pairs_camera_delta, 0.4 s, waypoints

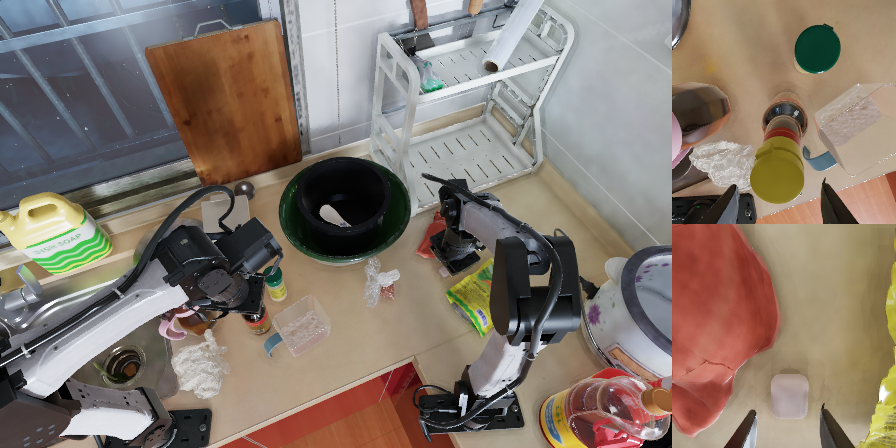R 265 99 939, 9 52 85, 49 72 -49, 38. L -173 141 733, 0 36 93, 100 7 -2, 50. Camera 875, -1 -55 -83

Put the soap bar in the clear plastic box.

R: position x=+2 y=+11 z=+13 rotation rx=-0.7 ry=+0.4 rz=+0.1 grip=+1 | L: position x=-5 y=+16 z=-28 rotation rx=+3.9 ry=+4.9 rz=+14.7 grip=-6
